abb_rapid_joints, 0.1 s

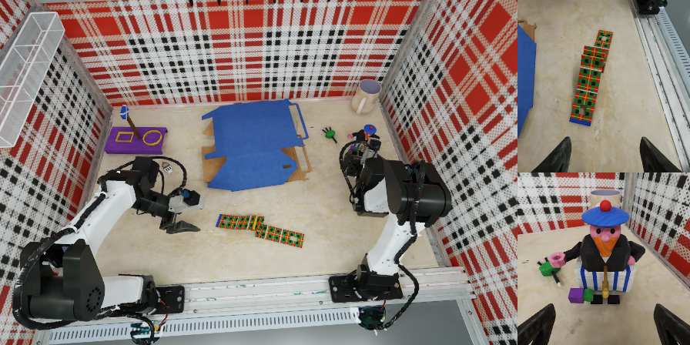R joints -8 109 26 66 8 3, 419 -390 75, 92 -28 -28, -29 -96 0, 93. L joints -6 79 50 -63 49 89, 192 157 141, -10 -75 -66, -99 10 3, 65. Camera -111 3 874, 51 -3 -86, -6 -100 0
T_ROB_R: MoveAbsJ [-8.1,109.4,26.3,66.2,8.3,2.6], vmax, fine, tool0;
T_ROB_R: g_MoveTo 93.3;
T_ROB_L: MoveAbsJ [-6.0,78.5,50.3,-63.3,49.3,89.2], vmax, fine, tool0;
T_ROB_L: g_MoveTo 64.8;

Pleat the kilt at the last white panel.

T_ROB_R: g_MoveTo 94.4;
T_ROB_L: MoveAbsJ [-19.1,87.5,52.5,-46.2,46.9,77.2], vmax, fine, tool0;
T_ROB_L: g_MoveTo 65.8;
